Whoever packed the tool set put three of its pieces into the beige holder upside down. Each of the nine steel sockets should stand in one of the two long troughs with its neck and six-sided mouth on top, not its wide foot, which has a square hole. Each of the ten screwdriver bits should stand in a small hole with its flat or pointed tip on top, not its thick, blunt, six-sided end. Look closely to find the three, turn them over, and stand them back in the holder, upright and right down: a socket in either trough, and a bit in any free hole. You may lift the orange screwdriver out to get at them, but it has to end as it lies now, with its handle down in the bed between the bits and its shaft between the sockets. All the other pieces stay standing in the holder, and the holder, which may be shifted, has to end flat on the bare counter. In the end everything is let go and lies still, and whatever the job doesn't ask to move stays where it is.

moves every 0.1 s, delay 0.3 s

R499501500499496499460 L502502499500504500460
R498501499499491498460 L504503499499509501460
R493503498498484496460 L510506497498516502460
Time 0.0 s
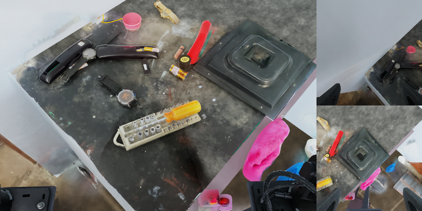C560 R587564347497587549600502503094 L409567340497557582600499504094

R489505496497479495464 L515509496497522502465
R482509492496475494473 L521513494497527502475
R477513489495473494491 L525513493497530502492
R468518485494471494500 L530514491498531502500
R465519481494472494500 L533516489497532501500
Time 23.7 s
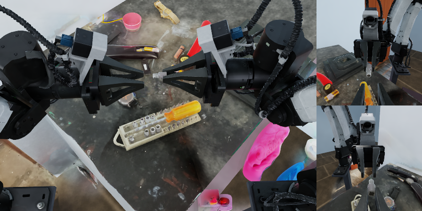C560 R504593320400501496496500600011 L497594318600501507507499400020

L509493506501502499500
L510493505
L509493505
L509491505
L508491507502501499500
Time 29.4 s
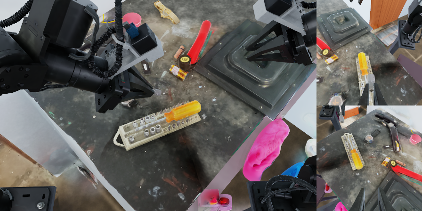C560 R547595337427568504498492600020 L499600315575564513522494403007

R502503491492500495500 L481537490490490530493
R501501492492501498500 L482535490490490530493
R499501492492501499500 L482534490490489530493
R498500492492501500500 L482533490490489530493
R498499492492501501500 L481533490491489530493
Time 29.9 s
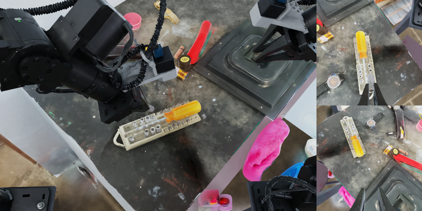C560 R550597336437577503496493600020 L497609311550586511529495404007

R498499494493500501500 L481531490492490529493
R498499496495500501500 L481529491492490526493
R498499497 L481523493494492522493
R498499498 L482520494495493517493
L484518493496494513493
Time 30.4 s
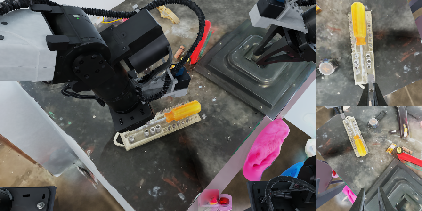C560 R550597335437578499497499600020 L496618309524597507537498407007

L486519493496495511493
L488520493496496510493
L488522493496496511493
L488522493496497510493
L488519494496497509493
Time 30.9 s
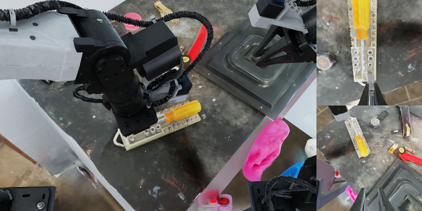C560 R550597334437578497497501600020 L494621309516599506541499409007

L488516494496497508493
L488516494497497508493
L488515494497497508493
L488515494497497508493
L489514494497498507493
L489511494497498506493
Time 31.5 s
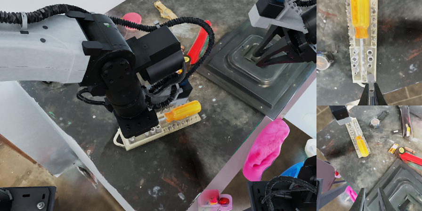C560 R550597334437578497497501600020 L494623308513599506541500409007

L491506496498499505493
L494502497499500503493
L497501498
L498500499
hold
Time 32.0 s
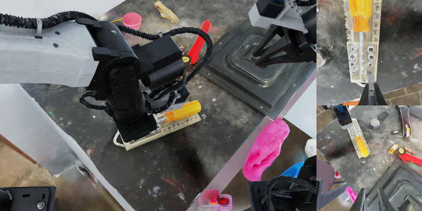C560 R550597334437577497497501600020 L491626307507600504544500410007

hold
hold
hold
hold
L502501503500499500493
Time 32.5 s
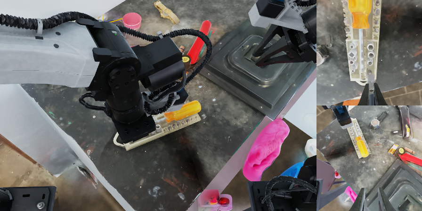C560 R550597334437577497497501600020 L491626307507600503543500410007

L503502505
L503506505499499501493
L504508505498499502493
L505508505498499502493
L507507505499499502493
L508505506499499501493
L509503507
L509501507500499499493
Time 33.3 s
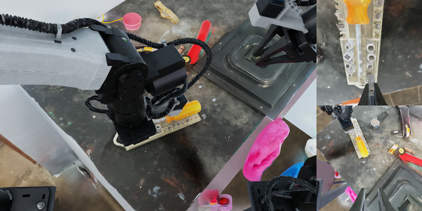C560 R550597334437577497497501600020 L490631306500600500543500410007

L507502505500500500493
L507504504499500500493
L508504504499500500493
L507502504
L507502504
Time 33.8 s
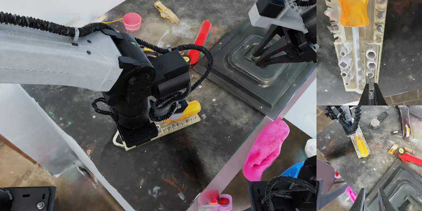C560 R550597334437577497497501600020 L490634306497600498543499410007

L507502504
L507502504
L507502504
L507501504
L507501504
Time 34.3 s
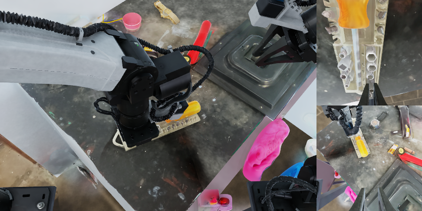C560 R550597334437577498497501600020 L490634306496600498543499410007

L507501504
L503501502501500498514
L499500500501500498506
hold
hold
L503495502501500496500
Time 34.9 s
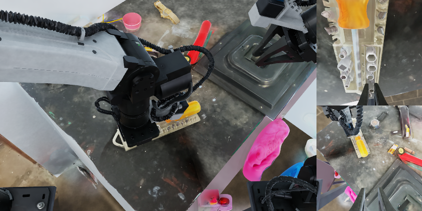C560 R550597334437577498497501600020 L490634306496600497543499410017

L503493502502500496500
L503489502503500494500
L503485502503500493500
L503478502504500491500
L505473503506500489500
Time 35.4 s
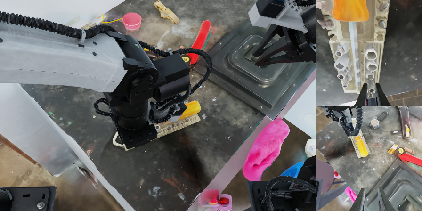C560 R550597334437577498497501600020 L489635306495600497543499410013

L502465504505501488500
L500460505504502488500
L492457508504505486500
L482455510504508485500
L480460507503509486500
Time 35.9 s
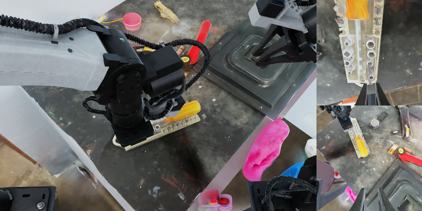C560 R550597334437577498497501600020 L489628306504600502543500410013

L476465505502511486507
L474470504501512486507
L471472505501513486500
L470471506502513485500
L471471506502515484500
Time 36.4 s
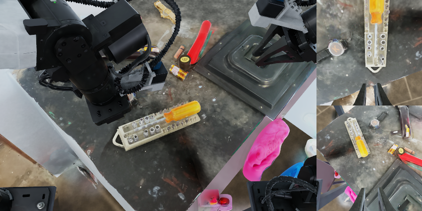C560 R550597334437577498497501600020 L481614313520598507540499408020

L471474504502516484500
R499501499501499497500 L471475504503517483500
R497502499502497495500 L472476503504518482500
R496503499502496493500 L475476502504518482500
R488507496504495487500 L476475502505519480500
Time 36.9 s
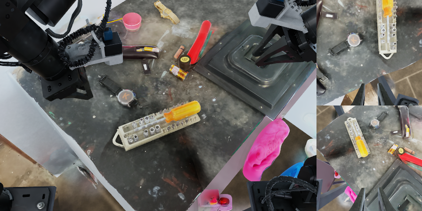C560 R550597334437577497496500600020 L465606320535593508534496406020

R479511494505494483500 L477472504507521477500
R483510495505496485500 L487474504507518480500
R482513496505499485500 L497478502507518481500
R481517496505501485500 L504480497507517482500
R473521493505499484500 L502480499507514482500
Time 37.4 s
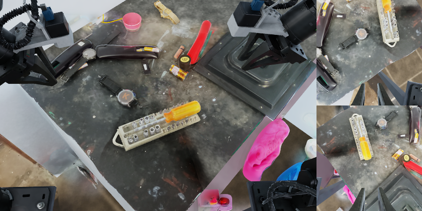C560 R540598331446584492481497598020 L449601325551586507524493403020

R471523492505500484500 L501481501506510484500
R473525496505502485500 L505482500506509485500
R473527499505503485500 L507482499505508486500
R473531500504503484500 L508483498504506489500
R472532500505502484500 L507484499503504491500
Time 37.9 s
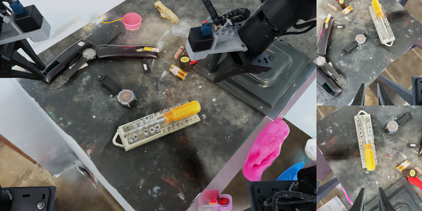C560 R526602326458591493472494596020 L447600325563578502510495401020

R470529502506502485500 L507484499502503492500
R468525505508501486500 L507485499502502493500
R466523507509501487500 L506485500502501493500
R468524507510501487500 L506488499501500494500
R481518508508502490500 L504491499501500496500
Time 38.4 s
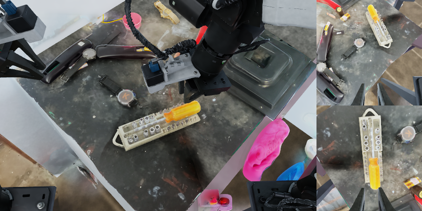C560 R512613319475597492464499593020 L447599325567575501505497400020

R486518509508502491500 L502495499
R488517510508501491500 L501497499
R487519509508501490500
R487520506507500491500
R493516507506501492500
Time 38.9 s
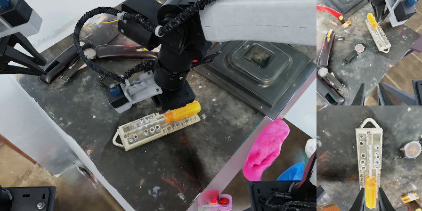C560 R502619318486599496460498592020 L449596325571571501504497400020

R497514509506502494500
R498512510506502495500
R499514509505502496500
R498515509505502496500
R498515509505502496500
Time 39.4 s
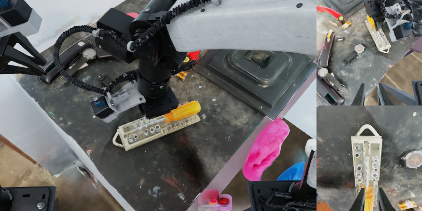C560 R497624317492600498457499590020 L449596325571571501504497400020

R498515508505502496500
R499512508504502497500
R500509508504502497500
R502507509504502497500
R502507509504502497500
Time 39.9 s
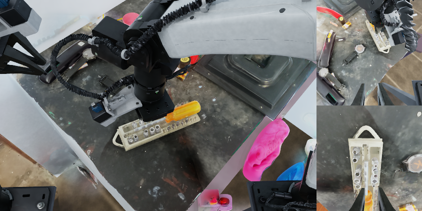C560 R496627316493600498456499590020 L449596325571571501504498400020

R502507509504502497500
R502507509504502497500
R502506507504502497500
R502504505503501498500
R501501504
hold
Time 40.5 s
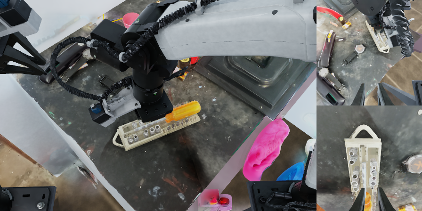C560 R496628318495600500457498590020 L449596325571571501504498400020

hold
hold
hold
R500502501
R499504503499501500500
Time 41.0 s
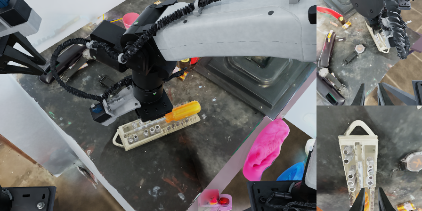C560 R496629319496600503458496591020 L449596325570571501504498400020

R499506503499501499500
R499508502498501498500
R500508500
R501508500
R501508499498500498500
R502509498498500497500
R503510497498500497500
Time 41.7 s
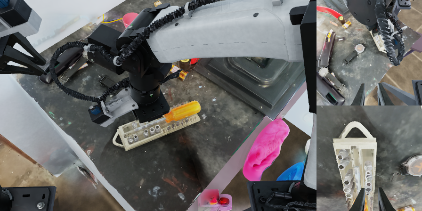C560 R495632319498600502458498591020 L449596325570571501504498400020

R504510497498500497500
R506510497498500497500
R506510497498500497500
R506510497498500497500
R506510497498500497500
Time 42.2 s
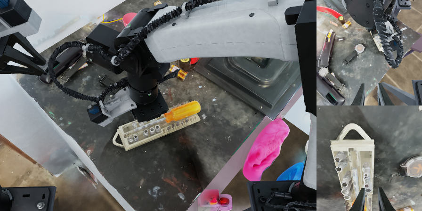C560 R494631320497600502458497591020 L449596325570571501504498400020

R506510497498501497500
R506509497498500497500
R506509497498500497500
R504503498499500499500
R502497500501500501500
R502494499
R503491499501500502500
R503487499502500503500
R502483499503500504500
R504486498501500503500
R506489497
R507490496499500502500
R507490496
R506490496
R505490496
R505490496
R505490496
R505490496
R504490496
R502491497
R501495498
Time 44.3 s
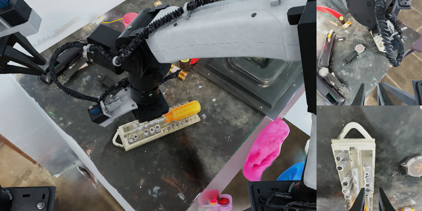C560 R495631319498600502458497591020 L449596325570571502504498400020

R501499498
R502502498
R502502498
R502502498
R501501499
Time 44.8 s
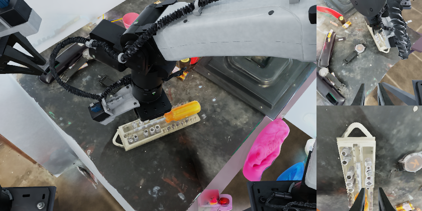C560 R495628319495600503458495591020 L449596325570571502504498400020

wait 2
R502503501
R503506501499501498500
R503508502
R501510502499500497500
R501512501499500496500
R501515500498500496500
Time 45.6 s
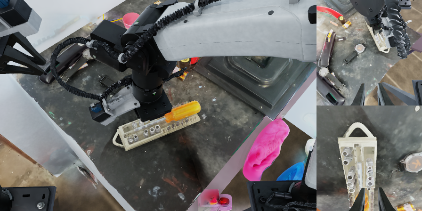C560 R496629319495600502458496591020 L449596325570571502504498400020

R501517499498500495500
R501519499497500495500
R501518499498500495500
R500515499498500496500
R500512499499500497500
R499510500499500497500
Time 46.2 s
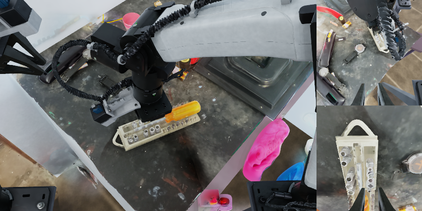C560 R496631319497600501458498591020 L449596325570571502504498400020

R499510500499500497500
R499510500499500497500
R499510500499500497500
R499508500
R498503501
R497499502
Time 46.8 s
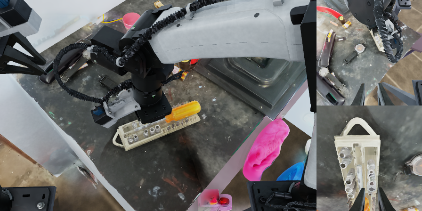C560 R497633319500600500458500591020 L449596325570571502504498400020

R498499502
R499499501
hold
hold
R500500501500500500480
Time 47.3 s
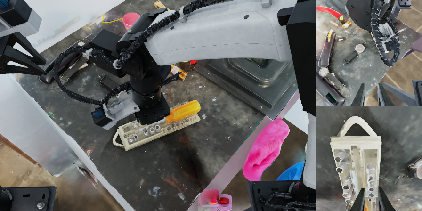C560 R496634319500600499458501591020 L449596325570571502504498400020

R500500501500500500480
R500500501500500500490
R500500500500500500490
R500500500500500500490
hold
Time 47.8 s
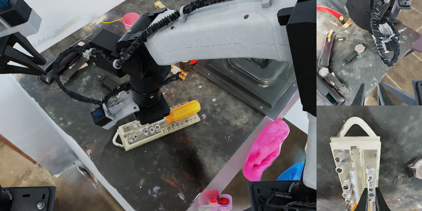C560 R496634319500600500458500591011 L449596325570571502504498400020

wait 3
R501498500
R502497499
R502494499501500501490
R502490499502499502490
R502486499502500503490
R502481499503500505490
R502475500504500506490
R502469500505500508490
R504470499503501511490
R505474498500502513490
R505476497497502518490
R500476499495504525490
R497473500495504530490
R492469500495503533490
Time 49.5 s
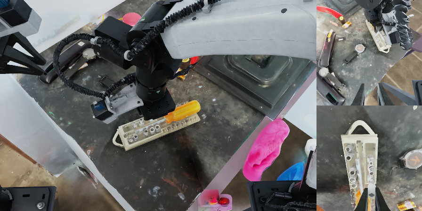C560 R498626318492600501460496592011 L449596325570571502504498400020

R489466500496502535490
R489465500496502535490
R490464500496501536490
R490462500496501536490
R491461500496501536490 L502500500500500495500
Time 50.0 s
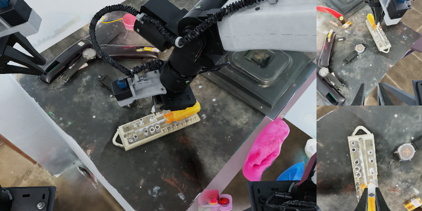C560 R502619319464593494471494596011 L449596325570571502504498400020

R491460499497501537490 L505500500500499491500
R492460499497501537490 L516499498500499483500
R493459499497502537490 L525497497502499477500
R493458499497502536490 L537494497504499474500
R493458499498501535490 L545490498505499472500
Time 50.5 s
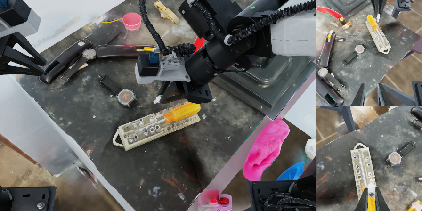C560 R504611320435575491480495598011 L450596324574568501505496400020

R492462499500500530490 L540487501505499477500
R493464499501499528490 L540486504505497478500
R495466499501500528490 L542487505504496478500
R497467499501500527490 L543487503503497478500
R498467498501500527490 L545483507503497477500
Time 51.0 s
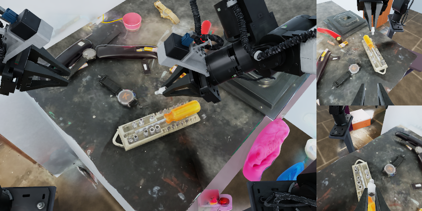C560 R504605320415553491488498599011 L463597321588547504506497400020

R497464499502500528490 L546480512504497476500
R498465498503500527490 L545479511505497476500
R499465498504500526490 L543476510507497476500
R499466498505500525490 L540474510508496477500
R499469498506500522490 L536477510508495479500
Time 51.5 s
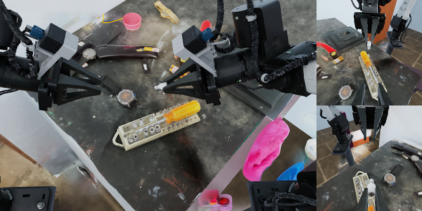C560 R505602321405532493494504600011 L479600318596529504507492401020

R500474497505499519490 L531477511508494481500
R501476497506499515490 L520476512509494484500
R502478496507499513490 L514474513510494487500
R502481495507499511490 L510477511509494490500
R503485495506499510490 L511484508507495493500
